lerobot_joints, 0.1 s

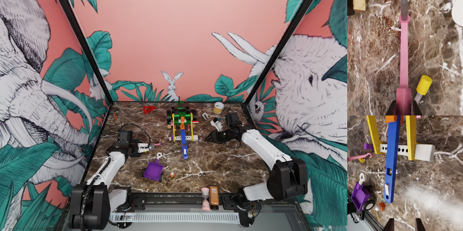R joints 12 83 62 -46 -35 14, 296 -145 151, 19 63 -75, 15 -77 -62, 22. L joints -2 66 35 -24 16 84, 286 249 84, 53 -30 -80, -84 -8 -53, 15. Camera -118 71 880, 63 -2 -77, 0 -100 2
{"right_j1.pos": 11.5, "right_j2.pos": 83.1, "right_j3.pos": 62.0, "right_j4.pos": -46.1, "right_j5.pos": -35.4, "right_j6.pos": 13.5, "right_grip.pos": 24, "left_j1.pos": -1.6, "left_j2.pos": 66.1, "left_j3.pos": 34.6, "left_j4.pos": -23.9, "left_j5.pos": 16.1, "left_j6.pos": 83.7, "left_grip.pos": 17}

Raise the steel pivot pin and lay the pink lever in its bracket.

{"right_j1.pos": 7.8, "right_j2.pos": 80.5, "right_j3.pos": 57.2, "right_j4.pos": -38.7, "right_j5.pos": -35.9, "right_j6.pos": -2.9, "right_grip.pos": 25, "left_j1.pos": 2.8, "left_j2.pos": 77.3, "left_j3.pos": 38.5, "left_j4.pos": -21.8, "left_j5.pos": 28.6, "left_j6.pos": 79.0, "left_grip.pos": 0}
